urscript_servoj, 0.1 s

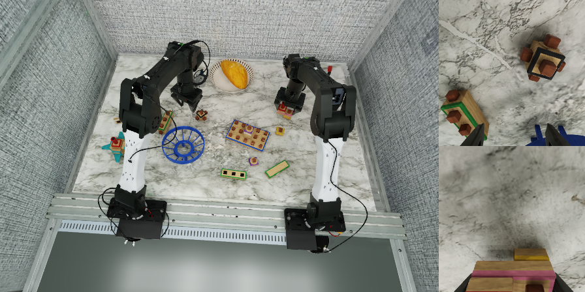R joints 8 133 111 -67 0 28, 445 -235 37, 0 -1 -100, -32 -95 1, 63. L joints -19 130 118 -84 0 9, 395 167 94, -10 3 -99, -48 -88 2, 54. Camera -173 11 865, 46 3 -89, 6 -100 0
servoj([0.1478, 2.3250, 1.9299, -1.1734, -0.0002, 0.4846]) # right
rq_move(84) # right
servoj([-0.3258, 2.2711, 2.0670, -1.4665, 0.0085, 0.1647]) # left
rq_move(109) # left

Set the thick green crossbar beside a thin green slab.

servoj([0.1497, 2.3269, 1.9251, -1.1710, 0.0037, 0.4874]) # right
rq_move(197) # right
servoj([-0.1503, 2.3751, 2.1220, -1.5519, -0.0172, 0.1240]) # left
rq_move(108) # left
